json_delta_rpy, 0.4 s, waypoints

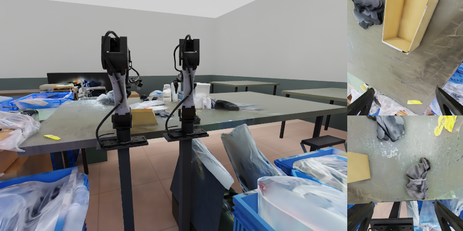R 267 -248 199, 27 2 -96, -7 -100 -4, 92. L 265 138 194, 40 9 -91, -89 -17 -41, 92. Camera -816 211 344, 91 -33 -25, -34 -94 0

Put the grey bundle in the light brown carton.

{"right": {"position": {"x": -9.1, "y": -40.5, "z": -97.8}, "rotation": {"roll": -0.7, "pitch": 10.7, "yaw": -1.6}}, "left": {"position": {"x": -10.5, "y": 106.4, "z": 1.9}, "rotation": {"roll": 0.6, "pitch": 1.1, "yaw": 13.3}}}
